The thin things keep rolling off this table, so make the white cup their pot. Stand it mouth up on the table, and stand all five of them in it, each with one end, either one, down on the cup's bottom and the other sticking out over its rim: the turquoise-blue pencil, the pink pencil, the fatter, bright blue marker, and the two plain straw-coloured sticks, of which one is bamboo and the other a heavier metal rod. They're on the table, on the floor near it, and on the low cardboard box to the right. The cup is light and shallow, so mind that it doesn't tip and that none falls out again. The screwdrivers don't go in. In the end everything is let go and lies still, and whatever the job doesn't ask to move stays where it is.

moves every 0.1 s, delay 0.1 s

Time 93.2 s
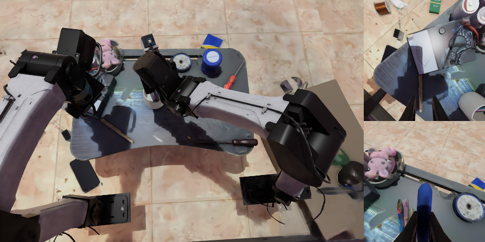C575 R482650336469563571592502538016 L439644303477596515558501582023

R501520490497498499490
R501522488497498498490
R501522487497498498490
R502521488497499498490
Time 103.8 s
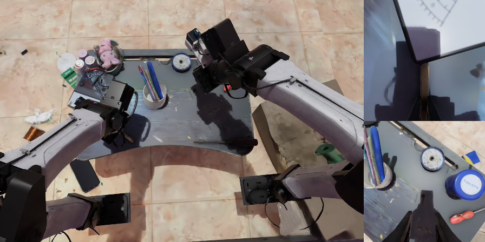C575 R518645326472588538580500559031 L449676293477596517558499582009

L498502495498500500492
L498502495
L498502495
L498502495
L498502495
L499502495
L499502495
L499502495
L499502495
L499502495
L503491495499502501492
L507479495500503502492
L513470498503505504492
L518462507508507506492
L521459518515509508492
L522461522518510510492
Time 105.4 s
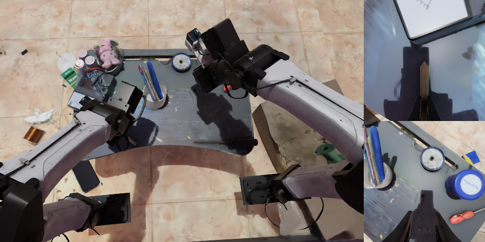C575 R518645326472588538580500559031 L454671291475595519564501577009

L522463524520510511492
L523462528522511512492
L524460530523511512492
L525459533524512512492
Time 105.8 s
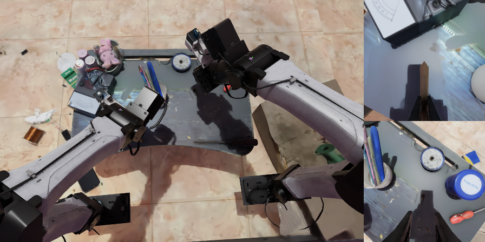C575 R518645326472588538580500559031 L461664295469588536575499567009

L526460533524512511492
L526461533524513512492
L528462532523514512492
L529460533524514513492
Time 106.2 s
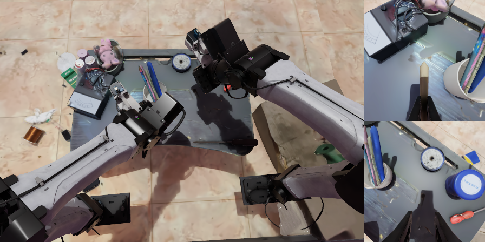C575 R518645326472588538580500559031 L469657301466576555584498555009

L531458533524514512492
L532457533525514512492
L533456533525514511492
L534455532525515511492
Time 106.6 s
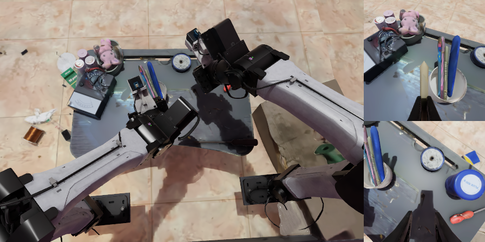C575 R518645326472588538580500559031 L477650308467560573592501540009

L524464524519510508492
L515473516513505505492
L508480510509502502492
L506484507507501500492
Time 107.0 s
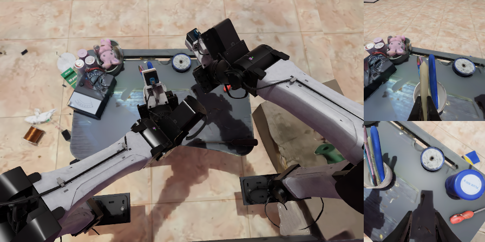C575 R518645326472588538580500559031 L483644314471547583595505530009

L506485506506500499492
L505487505505500498492
L504488504504500498492
L504490503503500498492
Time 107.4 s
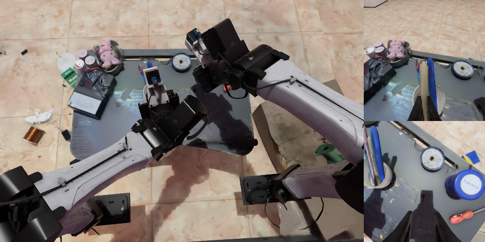C575 R518645326472588538580500559031 L483643314471544585595505530009

L503492503503500498492
L503493502
L502495501
L501497500
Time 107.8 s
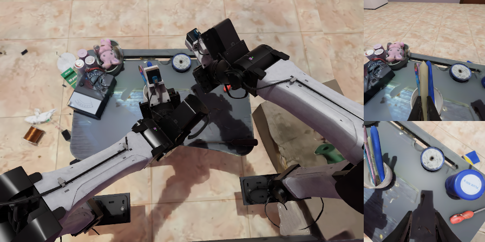C575 R518645326472588538580500559031 L484641315472542586595504530009

L500498500
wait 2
L493500513
L486502526499499499492
L485503530
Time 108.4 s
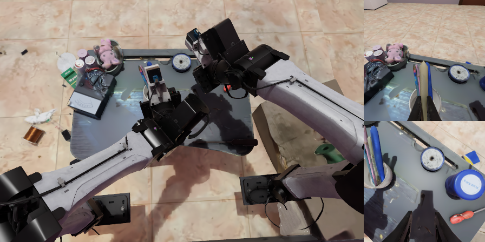C575 R518645326472588538580500559031 L484640317472542586595503530009

L484507535
L489511538497503500492
L492513534496504500492
L494524518497504500492
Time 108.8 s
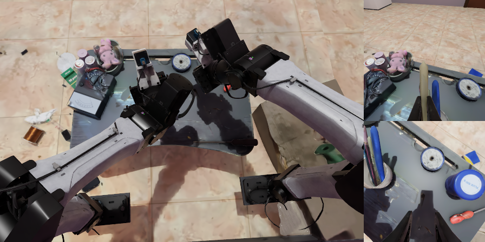C575 R518645326472588538580500559031 L476640327468542585594502534009

L498532502498504499492
L498539493497504500492
L498537492496503500492
L501531494497503499492
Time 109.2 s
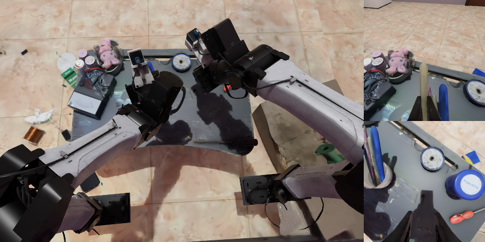C575 R518645326472588538580500559031 L474645329469542585594502533009

L503527495499502499492
L503529494498502500492
L503528494497502500492
L502522495
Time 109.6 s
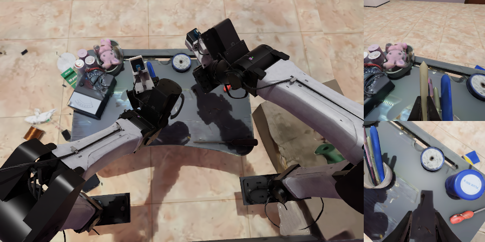C575 R518645326472588538580500559031 L473651327470542585595502532009

L503519495
L504520494
L504522493
L503522493
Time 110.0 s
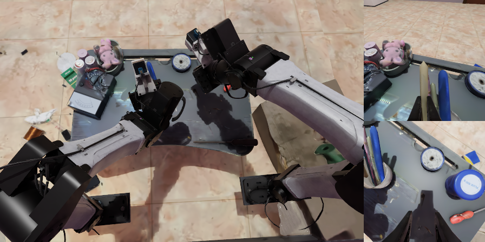C575 R518645326472588538580500559031 L475653327471542586595501531009

L500519494
L499517495
L497515495
L497515496
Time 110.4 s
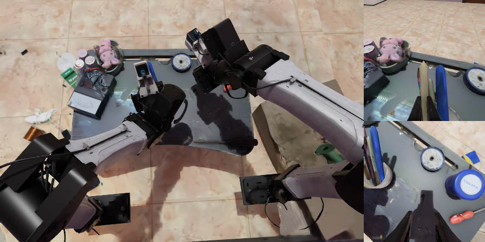C575 R518645326472588538580500559031 L476654326472542586595501531009

L497515495
L497515495
L498513496
L499507498
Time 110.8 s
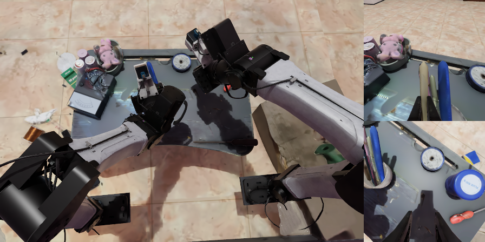C575 R518645326472588538580500559031 L476657325471544585595502531009

L500502500
hold
hold
L500500499500500500517
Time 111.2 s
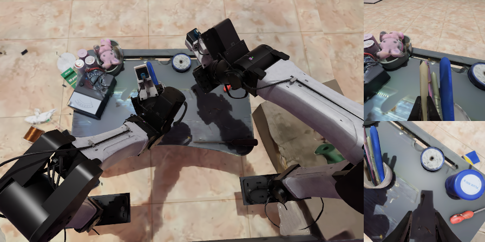C575 R518645326472588538580500559031 L475658325471544585595503531009

L500500499500500500517
L500500499500500500513
hold
hold
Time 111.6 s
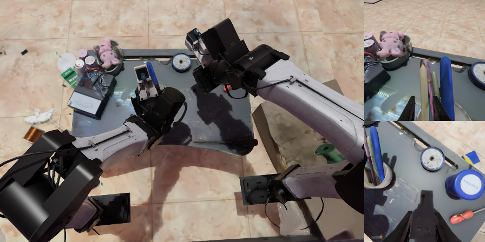C575 R518645326472588538580500559031 L475658325471544585595503531025

hold
L498491492499501500500
L496482484497501499500
L484476481493502498500
L474473482490503496500
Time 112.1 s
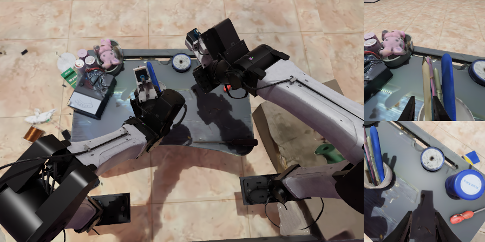C575 R518645326472588538580500559031 L475656322471545585595503531025

L462483485485504497500
L455495488481505498500
L458503489479507499500
L462505488479509499500
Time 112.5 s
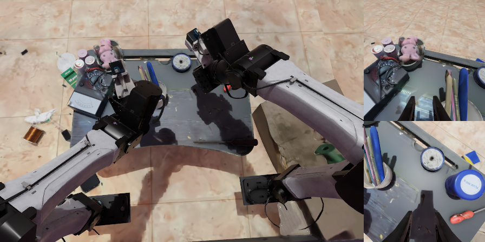C575 R518645326472588538580500559031 L463647320474554580595499531025

L465504488479511498500
L465499490480511497500
L466494493481512495500
L468490494482512495500
